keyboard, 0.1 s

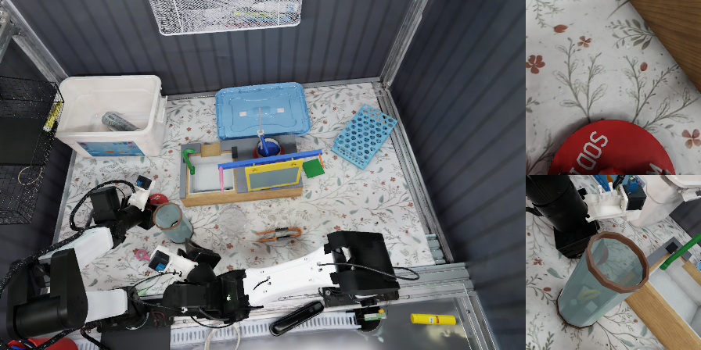R -205 748 194, -52 40 75, 59 -46 66, 30. L -357 894 368, 29 71 64, 91 -1 -41, 50. Camera 923, -2 89 46, 100 2 0

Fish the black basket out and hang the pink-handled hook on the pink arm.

L> r6 s7 k1
